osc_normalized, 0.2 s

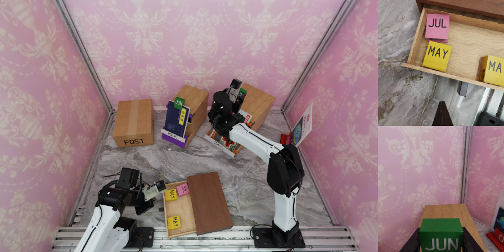R 507 -162 353, 75 -66 2, -66 -75 -7, 46. L 127 211 90, 23 -44 -87, -91 -42 -3, 0. Camera -122 61 885, 63 0 -77, 0 -100 0

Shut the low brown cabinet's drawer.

[-0.001, -0.001, -0.041, -0.005, 0.002, 0.005, 1.00, 0.000, 0.000, 0.000, 0.000, 0.000, 0.000, 1.00]
